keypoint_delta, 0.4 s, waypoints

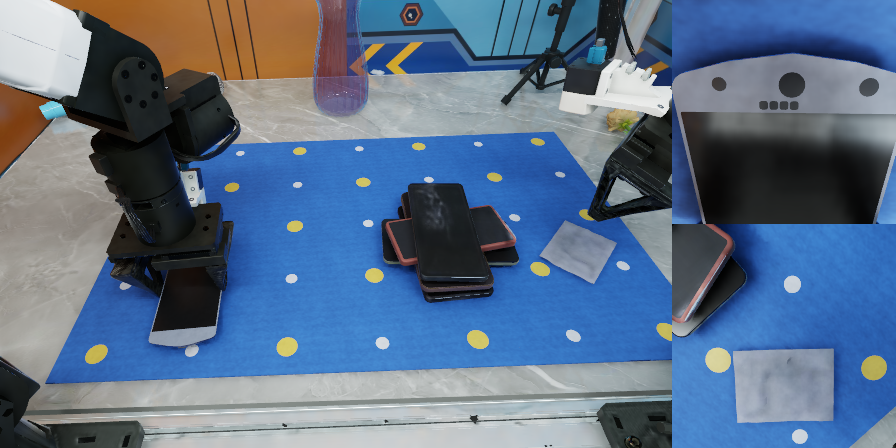R 292 282 338, -22 95 20, 68 0 73, 94. L -177 370 287, 0 100 -3, 99 0 10, 69. Camera 392, -2 70 72, 100 3 0

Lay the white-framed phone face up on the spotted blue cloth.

R500500500500500500501500500 L499497500486501505509500506
